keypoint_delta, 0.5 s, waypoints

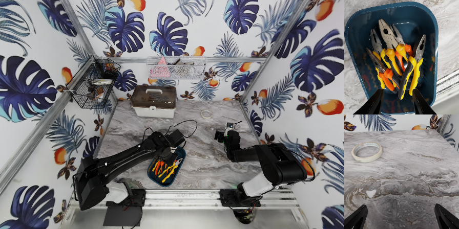R 369 753 439, 15 46 87, 99 -3 -15, 93. L -22 675 226, 8 99 10, 80 0 -60, 39. Camera 802, 0 78 62, 100 0 0

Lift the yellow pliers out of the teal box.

L539542473413506489435484487
